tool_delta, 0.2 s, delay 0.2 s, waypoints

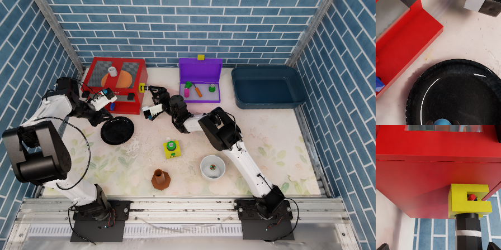R -162 770 638, -72 1 69, -3 -100 -2, 77. L -329 725 477, 42 84 35, 64 1 -77, 15. Camera 833, 1 86 51, 100 -1 0

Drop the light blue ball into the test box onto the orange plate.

R502530471496499500501 L550448480517504483494
